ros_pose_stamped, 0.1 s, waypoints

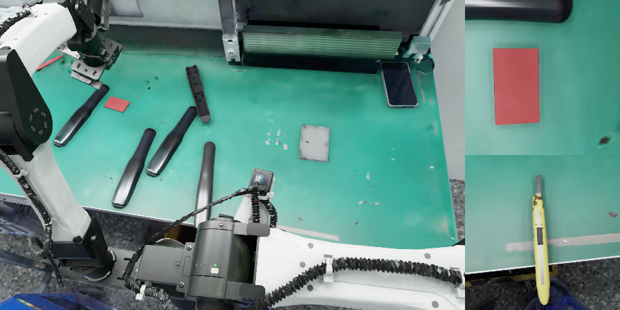R 74 43 193, 58 -1 -81, -9 -99 -5, 53. L 430 483 142, 26 29 -92, 95 -22 20, 75. Camera -83 -2 717, 48 17 -86, 19 -98 -9
right_pose: {position: {x: 0.0737, y: 0.0432, z: 0.1929}, orientation: {x: -0.951, y: 0.050, z: -0.306, w: 0.011}}
right_gripper: {position: 0.0525}
left_pose: {position: {x: 0.4299, y: 0.4830, z: 0.1416}, orientation: {x: -0.757, y: -0.622, z: -0.197, w: 0.031}}
left_gripper: {position: 0.0751}

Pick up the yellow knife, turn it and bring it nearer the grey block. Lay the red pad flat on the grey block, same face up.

right_pose: {position: {x: 0.0797, y: 0.0651, z: 0.1627}, orientation: {x: -0.939, y: 0.049, z: -0.337, w: 0.046}}
right_gripper: {position: 0.0516}
left_pose: {position: {x: 0.4200, y: 0.4811, z: 0.1116}, orientation: {x: -0.760, y: -0.619, z: -0.196, w: 0.026}}
left_gripper: {position: 0.0737}
